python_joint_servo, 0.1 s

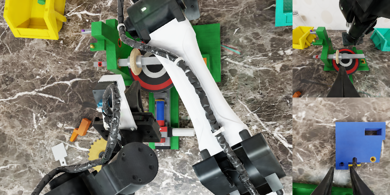R joints 29 161 158 -63 8 19, 546 -29 23, 42 6 -91, 14 -99 0, 38. L joints -56 102 63 -7 -47 -36, 353 17 136, 88 2 -47, 2 -100 0, 0. Camera 299 -189 692, 7 32 -95, 3 -95 -32
right.servo_j([0.504, 2.815, 2.756, -1.105, 0.142, 0.339])
right.gripper.move(0.038)
left.servo_j([-0.976, 1.781, 1.105, -0.114, -0.812, -0.633])
left.gripper.move(0.000)

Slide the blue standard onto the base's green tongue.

right.servo_j([0.503, 2.810, 2.732, -1.094, 0.141, 0.339])
right.gripper.move(0.040)
